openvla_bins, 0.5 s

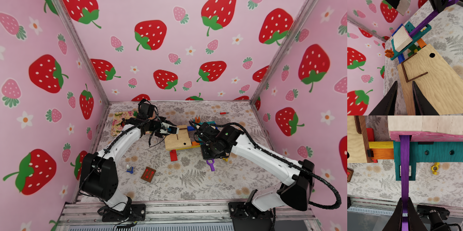R 172 193 753, -3 45 89, 99 -12 9, 11. L -1 70 809, 80 16 57, -18 98 -3, 30. Camera 893, 0 -63 -78

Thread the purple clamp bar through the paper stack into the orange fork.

126 121 134 128 128 128 0 128 128 128 128 128 128 80
